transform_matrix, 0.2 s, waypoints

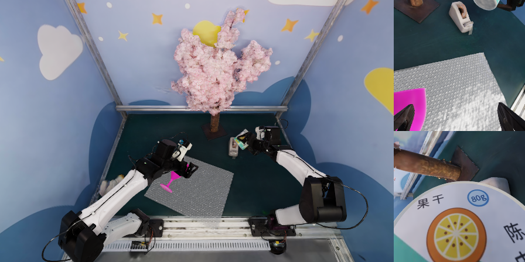R 389 -208 153, 62 50 -60, -19 -65 -74, 79. L 238 88 191, 40 -62 -68, -64 -71 27, 94. Camera -123 59 874, 63 -1 -77, -1 -100 1
right matrix: 0.761 -0.189 0.620 0.389 -0.571 -0.648 0.504 -0.208 0.307 -0.738 -0.601 0.153; gripper: 0.079
left matrix: 0.652 -0.644 0.400 0.238 -0.327 -0.715 -0.619 0.088 0.684 0.273 -0.676 0.191; gripper: 0.094

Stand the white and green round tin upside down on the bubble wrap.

right matrix: 0.805 -0.221 0.550 0.344 -0.592 -0.366 0.719 -0.144 0.043 -0.904 -0.425 0.191; gripper: 0.038
left matrix: 0.502 -0.737 0.453 0.233 -0.159 -0.593 -0.789 0.052 0.850 0.324 -0.415 0.229; gripper: 0.095
